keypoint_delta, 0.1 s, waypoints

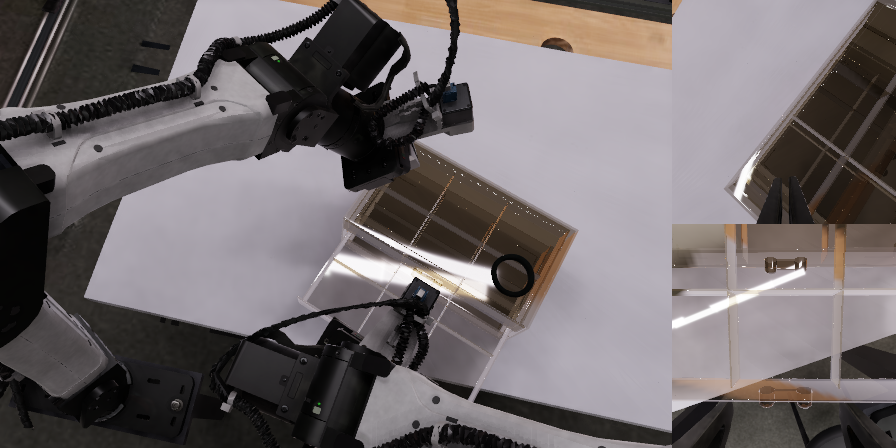R 43 649 64, 19 94 30, 84 1 -55, 77. L 83 591 288, 62 78 7, 10 1 -100, 5. Camera 709, 0 94 34, 100 0 0

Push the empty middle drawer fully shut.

R499497500498502501505500496 L495507498491507495489508503
